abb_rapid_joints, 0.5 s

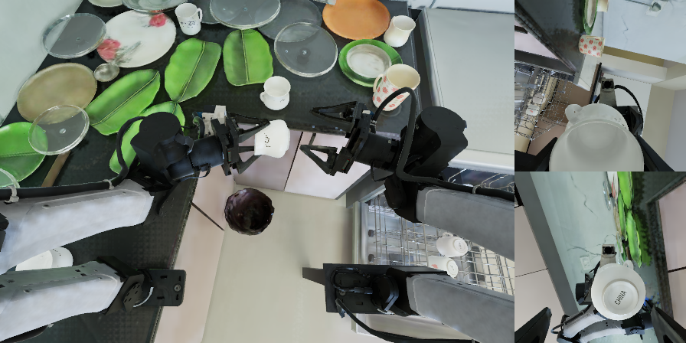R joints 2 83 21 51 -67 95, 287 -96 167, 36 93 -7, -26 3 -97, 91. L joints -26 87 23 53 39 -94, 285 0 148, 41 -90 -14, 22 -5 97, 70. Camera 54 -3 553, 36 2 -93, 2 -100 -1
T_ROB_R: MoveAbsJ [1.7,82.5,20.7,51.0,-66.8,95.2], vmax, fine, tool0;
T_ROB_R: g_MoveTo 91.0;
T_ROB_L: MoveAbsJ [-26.0,87.1,23.3,52.8,39.5,-93.7], vmax, fine, tool0;
T_ROB_L: g_MoveTo 69.8;

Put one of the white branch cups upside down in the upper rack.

T_ROB_R: MoveAbsJ [1.9,81.8,20.0,51.0,-66.7,95.4], vmax, fine, tool0;
T_ROB_R: g_MoveTo 91.7;
T_ROB_L: MoveAbsJ [-25.9,84.8,23.4,53.6,39.4,-96.2], vmax, fine, tool0;
T_ROB_L: g_MoveTo 64.9;
